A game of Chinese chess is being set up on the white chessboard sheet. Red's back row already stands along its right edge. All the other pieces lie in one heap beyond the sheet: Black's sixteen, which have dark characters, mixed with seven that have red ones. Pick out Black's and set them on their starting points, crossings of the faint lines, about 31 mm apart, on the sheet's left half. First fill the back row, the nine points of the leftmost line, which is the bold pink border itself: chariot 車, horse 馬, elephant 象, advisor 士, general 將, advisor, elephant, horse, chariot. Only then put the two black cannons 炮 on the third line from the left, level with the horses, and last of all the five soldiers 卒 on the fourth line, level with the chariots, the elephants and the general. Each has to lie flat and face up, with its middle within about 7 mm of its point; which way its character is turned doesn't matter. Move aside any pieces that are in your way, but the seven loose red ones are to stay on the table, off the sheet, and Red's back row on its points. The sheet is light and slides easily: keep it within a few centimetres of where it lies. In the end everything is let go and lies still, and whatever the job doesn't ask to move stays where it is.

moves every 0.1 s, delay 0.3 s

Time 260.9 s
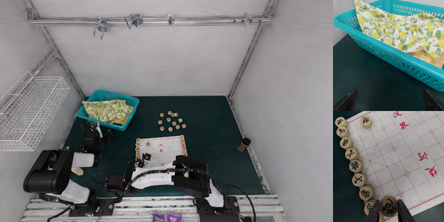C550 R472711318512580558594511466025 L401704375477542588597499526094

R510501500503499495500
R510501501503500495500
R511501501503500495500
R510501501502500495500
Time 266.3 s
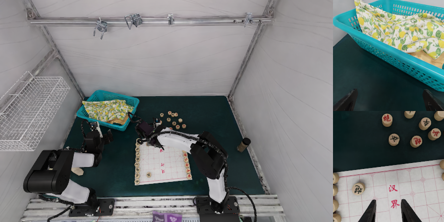C550 R489704366503586550600498497035 L401704375477542588597499526094

R492497537498486507500
R492497537499485507500
R490499536499484507500
R490500539498484506500
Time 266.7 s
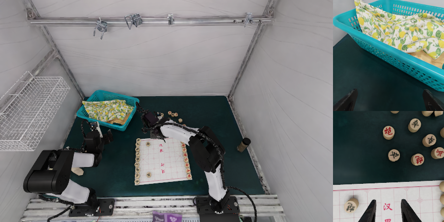C550 R492706376501589545600496507035 L401704375477542588597499526094

R493499533499487506500
R494500526499488506500
R493500519499489506500
R491501519500490506500
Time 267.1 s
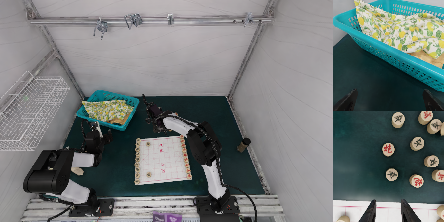C550 R493708385497590543599497515035 L401704375477542588597499526094

R492501518500492506500
R492498514501493506500
R491498511501494506500
R491498509501495506500
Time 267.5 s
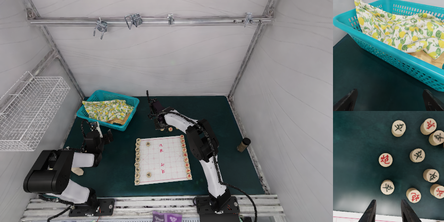C550 R494711390495591540598496521035 L401704375477542588597499526094

R491500509501496506500
R491502508500496506500
R492502508500497507500
R491499509501497507500
